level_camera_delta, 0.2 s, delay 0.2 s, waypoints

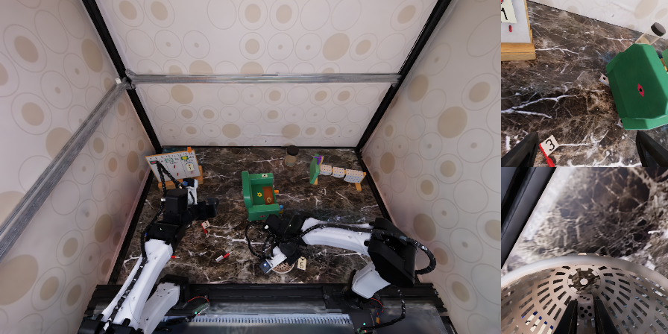R 127 853 254, -8 100 -5, -61 0 79, 15. L -168 709 409, 31 60 74, 93 -34 -11, 95. Camera 884, 0 77 64, 100 -1 0

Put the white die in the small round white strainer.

R499498500500501501513 L500500500
